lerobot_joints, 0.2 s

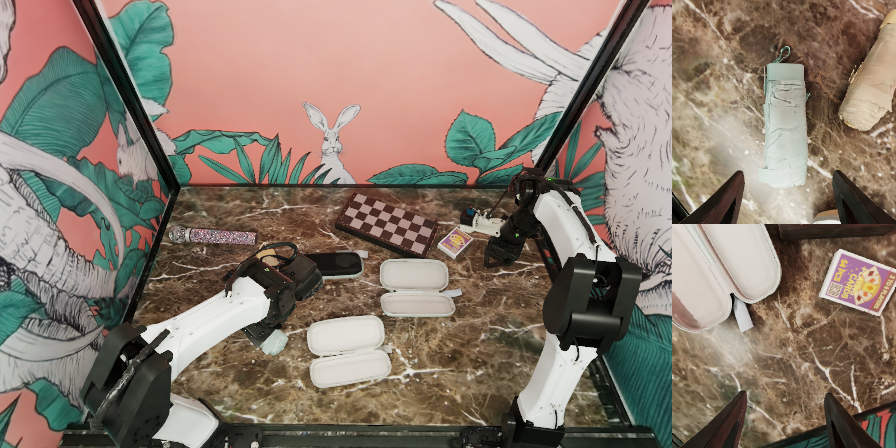R joints -7 111 101 -75 -9 -66, 390 -323 137, 8 14 -99, 86 -50 0, 60. L joints -38 82 58 -65 -26 -90, 230 218 112, 26 33 -91, 79 -62 0, 68. Camera -133 55 895, 63 0 -78, 1 -100 0
{"right_j1.pos": -6.7, "right_j2.pos": 111.5, "right_j3.pos": 101.0, "right_j4.pos": -74.6, "right_j5.pos": -8.8, "right_j6.pos": -66.4, "right_grip.pos": 65, "left_j1.pos": -37.7, "left_j2.pos": 81.9, "left_j3.pos": 58.1, "left_j4.pos": -65.5, "left_j5.pos": -25.8, "left_j6.pos": -89.6, "left_grip.pos": 73}

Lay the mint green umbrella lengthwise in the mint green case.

{"right_j1.pos": -6.7, "right_j2.pos": 111.5, "right_j3.pos": 101.0, "right_j4.pos": -74.6, "right_j5.pos": -8.8, "right_j6.pos": -66.4, "right_grip.pos": 64, "left_j1.pos": -37.8, "left_j2.pos": 82.4, "left_j3.pos": 55.5, "left_j4.pos": -61.9, "left_j5.pos": -27.1, "left_j6.pos": -89.2, "left_grip.pos": 74}
